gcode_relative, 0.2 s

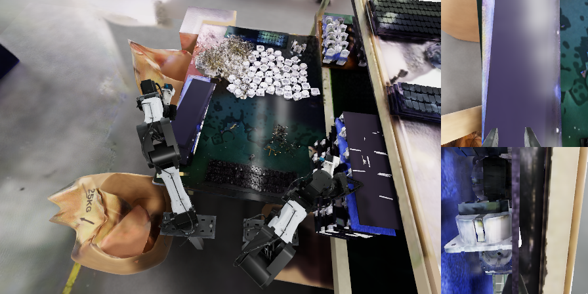R 139 -416 307, 16 -99 -1, -1 -1 100, 4. L 463 292 178, 47 -18 -87, -17 -98 11, 26. Camera -152 43 1049, 47 2 -88, 7 -100 2

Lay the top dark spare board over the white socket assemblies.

T1 G91 G1 X0.0 Y0.1 Z1.3 A-0.2 B-0.2 C0.0 S42.5
T2 G91 G1 X0.0 Y0.0 Z0.0 A0.0 B0.0 C0.0 S25.7
